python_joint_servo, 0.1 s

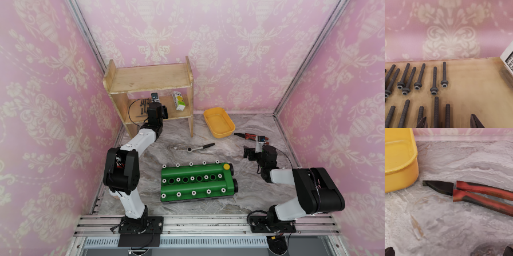R joints 3 87 22 39 1 2, 380 -289 89, 90 3 -44, 2 -100 -2, 95. L joints -10 103 75 11 -17 -5, 548 259 257, 95 13 -27, 13 -99 0, 39. Camera -122 66 885, 63 0 -77, 0 -100 0
right.servo_j([0.056, 1.516, 0.381, 0.685, 0.013, 0.029])
right.gripper.move(0.095)
left.servo_j([-0.172, 1.798, 1.313, 0.198, -0.298, -0.079])
left.gripper.move(0.039)

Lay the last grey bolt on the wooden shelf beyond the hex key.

left.servo_j([-0.192, 1.722, 1.261, 0.185, -0.331, -0.088])
left.gripper.move(0.040)
